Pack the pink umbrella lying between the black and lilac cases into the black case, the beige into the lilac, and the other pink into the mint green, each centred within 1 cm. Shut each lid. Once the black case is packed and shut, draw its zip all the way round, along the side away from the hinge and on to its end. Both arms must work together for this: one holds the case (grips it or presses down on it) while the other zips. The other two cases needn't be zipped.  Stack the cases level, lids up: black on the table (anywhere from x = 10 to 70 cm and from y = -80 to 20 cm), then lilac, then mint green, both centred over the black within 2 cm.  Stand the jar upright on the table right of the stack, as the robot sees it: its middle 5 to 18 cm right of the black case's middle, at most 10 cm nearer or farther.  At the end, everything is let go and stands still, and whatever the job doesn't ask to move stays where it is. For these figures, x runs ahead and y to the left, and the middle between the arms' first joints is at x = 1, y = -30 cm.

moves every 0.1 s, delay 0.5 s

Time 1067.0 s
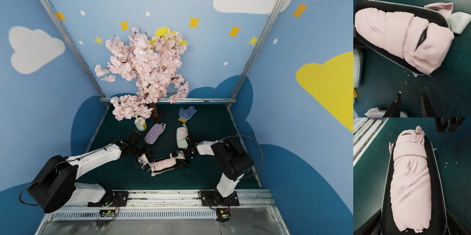C551 R499696310423560478475503597080 L463689318552585509426550454026

R504509501503500494490 L506503498
R504509501503500494490 L503503496
R504509501503500494490 L503501496
R504509501503500494490 L503501496
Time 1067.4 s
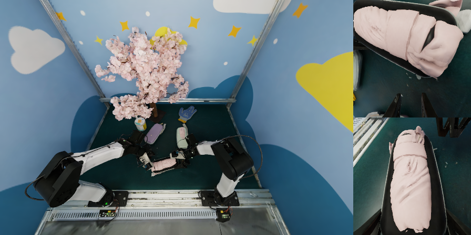C551 R499696310423560478475503597080 L465690319551586507425549455026

R504509501503500494490 L503501496
R504509501503500494490 L502501496
R504509501503500494490 L501501498
R504509501503500494490
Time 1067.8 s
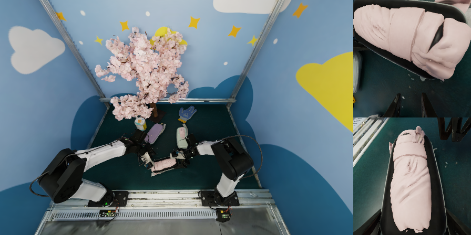C551 R499696310423560478475503597080 L466690319551586506425548455026

R504509501503500494490
R504509501503500494490
R504509501503500494490
R504509501503500494490 L501504499499500501500
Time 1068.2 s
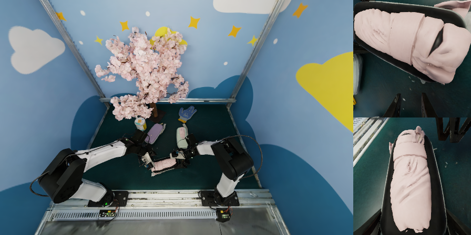C551 R499696310423560478475503597080 L467690319551586505424548456026

R504509501503500494490 L502506498498501502500
R504509501503500494490 L503507499
R504509501503500494490 L503505500499501502500
R504509501503500494490 L503504502
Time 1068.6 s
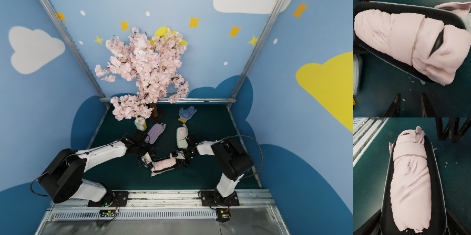C551 R499696310423560478475503597080 L467690319551586505424548455026

R504509501503500494490 L503504502499501501500
R504509501503500494490 L502505502
R504509501503500494490 L503504502499501501500
R504509501503500494490 L503504501
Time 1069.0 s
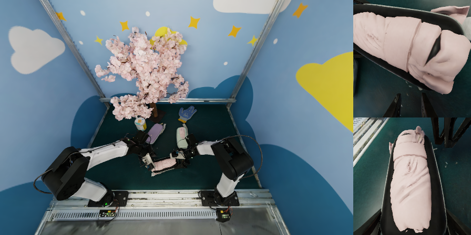C551 R499696310423560478475503597080 L468693317550587502423545455026

R504509501503500494490 L504504501500501501500
R504509501503500494490 L503504501500501501500
R504509501503500494490 L504504502500501501500
R504509501503500494490 L503502503
